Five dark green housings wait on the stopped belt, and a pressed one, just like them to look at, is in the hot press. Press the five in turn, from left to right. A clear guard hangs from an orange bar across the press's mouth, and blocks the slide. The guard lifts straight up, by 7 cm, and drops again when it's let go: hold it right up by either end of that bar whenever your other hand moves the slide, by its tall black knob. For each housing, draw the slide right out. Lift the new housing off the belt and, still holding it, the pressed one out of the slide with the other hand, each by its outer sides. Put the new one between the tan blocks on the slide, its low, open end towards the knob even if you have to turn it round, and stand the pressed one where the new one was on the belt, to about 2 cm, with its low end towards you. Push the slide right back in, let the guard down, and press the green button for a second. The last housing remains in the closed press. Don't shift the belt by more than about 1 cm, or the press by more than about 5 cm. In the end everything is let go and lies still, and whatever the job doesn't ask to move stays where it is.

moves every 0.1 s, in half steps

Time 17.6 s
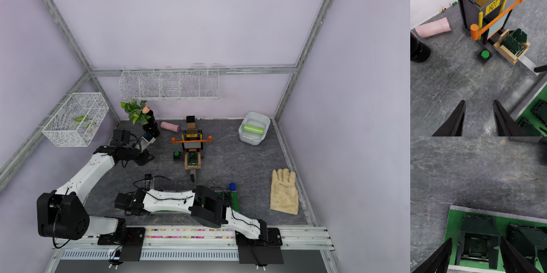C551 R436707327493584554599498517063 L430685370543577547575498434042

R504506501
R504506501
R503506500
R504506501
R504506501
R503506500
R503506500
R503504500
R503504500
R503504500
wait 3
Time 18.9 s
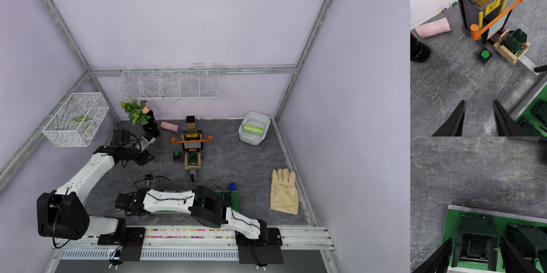C551 R437707327494584554599497517063 L430685370543577547575498434042

hold
R497500500500500500460
R499500501500500500460
R499500501500500500460
R499500499500500500460
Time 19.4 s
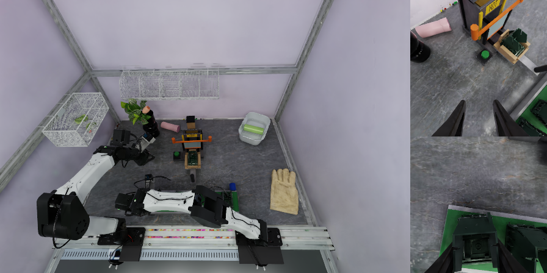C551 R437707327493584554599497516046 L430685370543577547575498434042

R499500499500500500460
hold
R500500500499500499490
R503486500
R503472500500500497490
R507442496
R513420496
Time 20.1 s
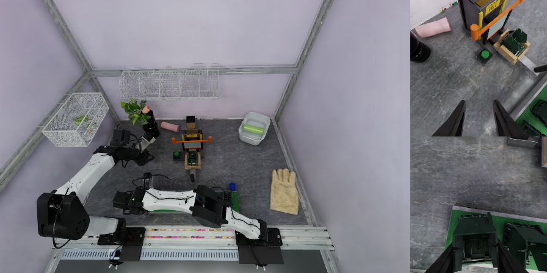C551 R436702327493584554599498516046 L430685370543577547575498434042

R535408490
R554400485
R554404483500500497490 L497500503500496503500
R541408484500500506490 L492500506500494503500
R537436491500500508490 L495498517500476508500
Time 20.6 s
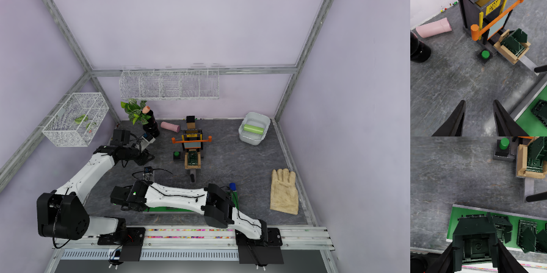C551 R442688326493584554599497517046 L429685370543577547575499434042

R540462502502500510490 L499496530499458513500
R574484513 L537500534497440514531
R595492523 L570502538496428513531
R623488540500500506490 L605516536489420511516
R638482548499500507490 L618526534485412510500
